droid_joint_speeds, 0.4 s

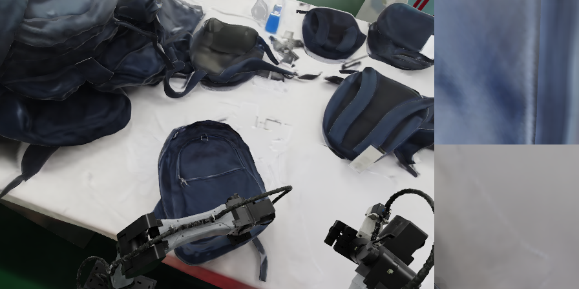R joints -28 77 98 -83 -7 -11, 257 -342 321, 48 -11 -87, -25 -97 -2, 93. L joints -52 110 90 -65 -5 -1, 250 -63 115, 13 -2 -99, -76 -64 -9, 10. Camera 2 1 1014, 51 7 -86, 28 -95 9

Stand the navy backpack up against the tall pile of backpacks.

[0.00, 0.00, 0.00, 0.00, 0.00, 0.00, 0.00, 0.18, -0.22, -0.29, 0.12, -0.25, 0.17, 1.00]
